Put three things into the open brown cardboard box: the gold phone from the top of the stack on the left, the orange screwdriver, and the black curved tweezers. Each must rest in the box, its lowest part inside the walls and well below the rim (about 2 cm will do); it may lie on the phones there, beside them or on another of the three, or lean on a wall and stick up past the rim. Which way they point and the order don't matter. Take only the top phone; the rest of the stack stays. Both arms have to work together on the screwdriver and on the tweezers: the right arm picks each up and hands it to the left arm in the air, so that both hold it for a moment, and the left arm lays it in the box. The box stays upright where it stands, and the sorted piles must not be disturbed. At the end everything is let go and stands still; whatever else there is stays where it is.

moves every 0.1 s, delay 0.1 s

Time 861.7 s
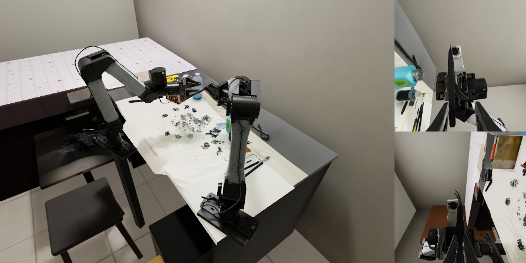C538 R508622491426502567503600501008 L502619485600496506497400493035

R498497499 L506510491497503502500
R497497499 L505510491498503503500
R496496499 L503510491498503503500
R495496499 L502510491498504503500
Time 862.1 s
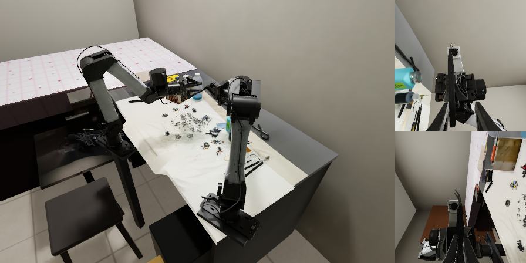C538 R509622491426501567503600501008 L503619484600495507495400494035

R496498498 L501508494498503503500
R503504498 L497500508
R508507499497502500493 L496496512501495499500
R507507499497502500493 L496494511502496498500
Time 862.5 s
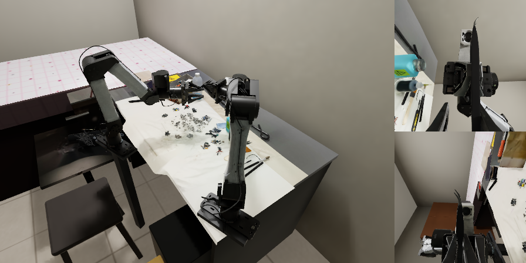C538 R505619491424499565503600505008 L505623479600500499500400497035

R506507499 L497494508502496498500
R506507499 L498494505502497498500
R505506499 L498494502502498498500
R503504499 L498494501
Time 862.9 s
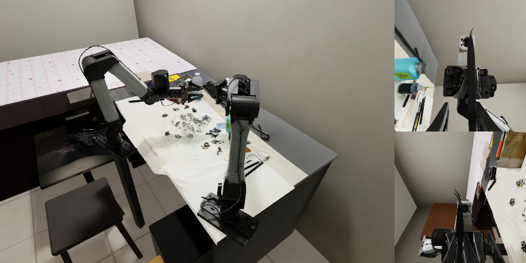C538 R506621491425500566503600503008 L504623481600499502499400497035

L499495501
L499498500
R500498500
R500497500
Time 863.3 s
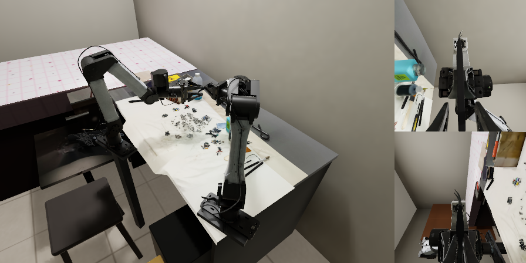C538 R507622491425501566503600501008 L504622481600498503498400496035

R500497500
R500497500
R500497500
R499497500
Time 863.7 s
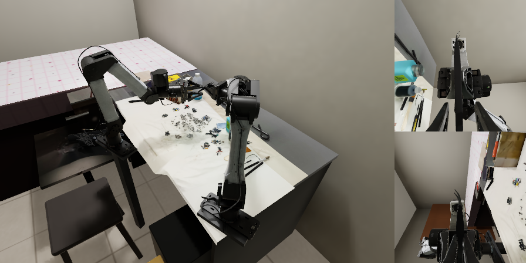C538 R507622491425501566503600501008 L504621481600497503498400495035

R499497500
R499498500
hold
hold
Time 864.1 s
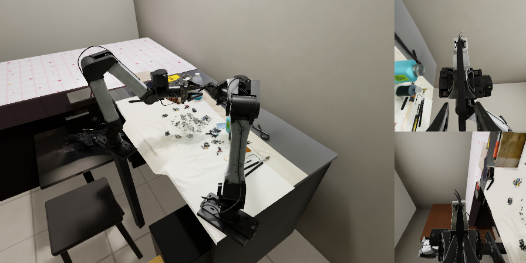C538 R506621491425501566503600502008 L504622481600498503498400495035

hold
L500500500499501500465
L500500500499501500465
L500500500499500500486
L500500501499500500494
